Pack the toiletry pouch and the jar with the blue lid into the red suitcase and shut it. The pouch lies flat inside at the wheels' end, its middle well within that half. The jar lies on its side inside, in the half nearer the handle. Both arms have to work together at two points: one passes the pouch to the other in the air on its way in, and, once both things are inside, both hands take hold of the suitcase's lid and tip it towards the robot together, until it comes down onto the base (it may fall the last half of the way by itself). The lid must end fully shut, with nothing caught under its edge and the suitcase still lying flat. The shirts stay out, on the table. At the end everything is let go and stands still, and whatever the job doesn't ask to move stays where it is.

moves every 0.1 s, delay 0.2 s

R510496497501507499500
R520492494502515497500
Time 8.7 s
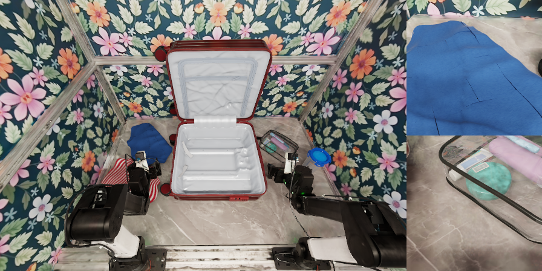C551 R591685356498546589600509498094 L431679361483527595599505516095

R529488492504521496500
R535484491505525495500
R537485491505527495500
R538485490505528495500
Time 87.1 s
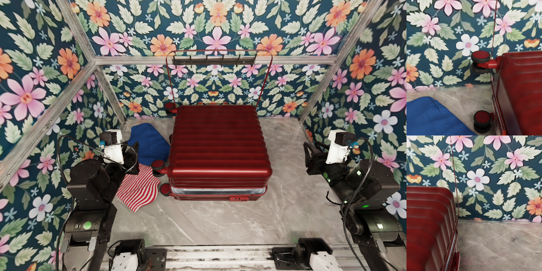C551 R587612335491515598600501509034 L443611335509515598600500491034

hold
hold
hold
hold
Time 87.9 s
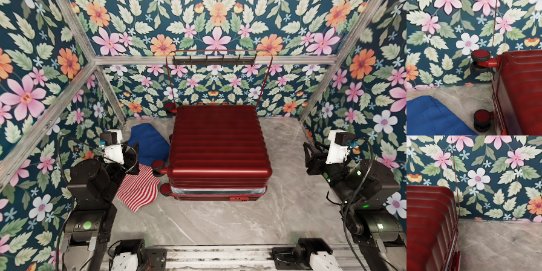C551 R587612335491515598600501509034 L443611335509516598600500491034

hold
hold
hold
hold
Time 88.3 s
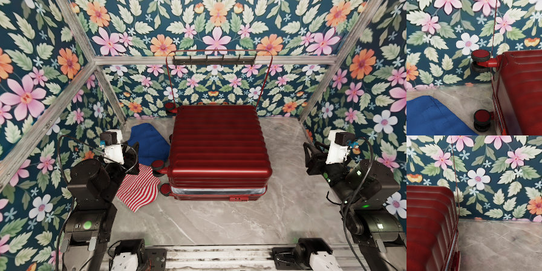C551 R587612335491515598600501509034 L443611335509516598600500491034

hold
hold
hold
hold
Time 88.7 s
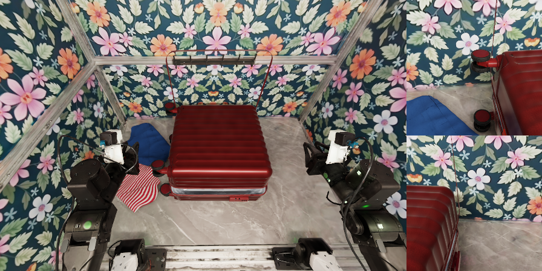C551 R587612335491515598600501509034 L443611335509516598600500491034

done
